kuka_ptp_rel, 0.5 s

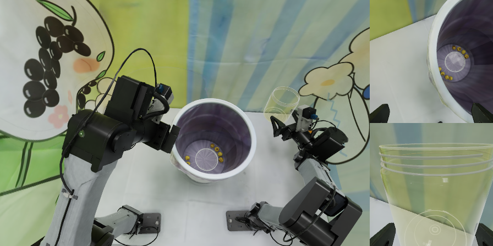R joints -41 83 37 27 -57 -15, 363 -359 189, 94 30 -17, 30 -95 -1, 92. L joints -25 80 113 -92 6 2, 238 97 350, 42 -31 -85, -50 -87 8, 92. Camera 13 38 820, 46 -2 -89, -2 -100 0

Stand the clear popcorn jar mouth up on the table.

R: PTP_REL {A1 -2.67, A2 23.87, A3 -1.85, A4 29.32, A5 -4.17, A6 1.46}
R: GRIP(87.5)
L: PTP_REL {A1 -17.77, A2 7.53, A3 6.06, A4 2.90, A5 -3.59, A6 -0.66}
